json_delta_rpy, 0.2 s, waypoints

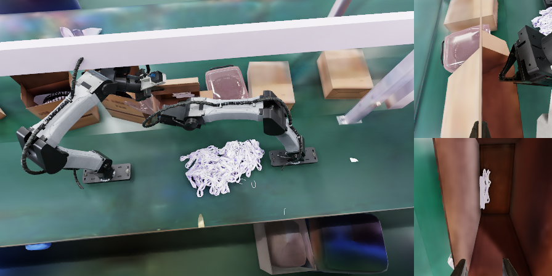R 202 37 172, 71 7 -70, 70 1 72, 33. L 227 121 284, 20 -76 -62, -95 0 -30, 2. Camera -306 -7 1048, 39 -3 -92, -9 -100 -1

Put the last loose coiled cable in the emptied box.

{"right": {"position": {"x": -41.6, "y": -16.3, "z": 30.0}, "rotation": {"roll": -2.9, "pitch": 3.6, "yaw": 5.8}}, "left": {"position": {"x": -0.6, "y": -0.6, "z": 0.2}, "rotation": {"roll": 0.0, "pitch": 0.2, "yaw": 0.0}, "grip": 0.00}}
